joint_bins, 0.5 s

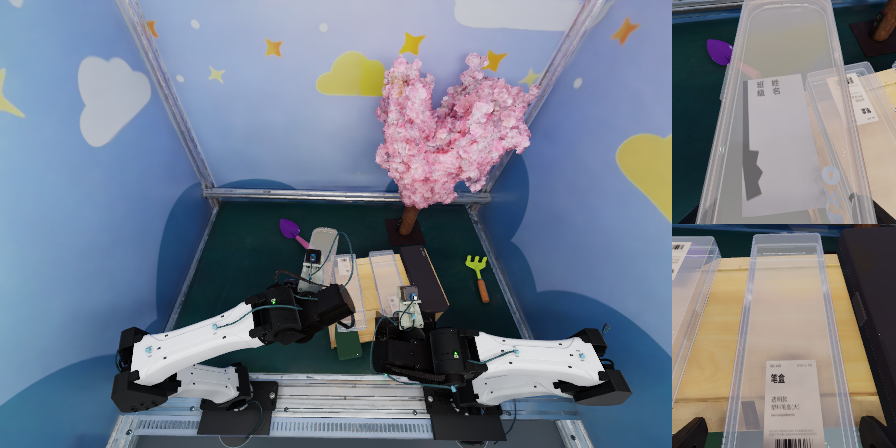R joints 86 66 61 -69 53 71, 147 -103 238, 81 11 -58, 12 -99 -1, 92. L joints -71 71 77 -71 -44 -55, 193 101 285, 77 -6 -64, -9 -100 -1, 75. Camera -123 57 899, 64 -1 -77, 1 -100 2

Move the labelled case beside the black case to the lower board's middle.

128 129 129 128 128 128 160 128 128 128 128 128 128 168
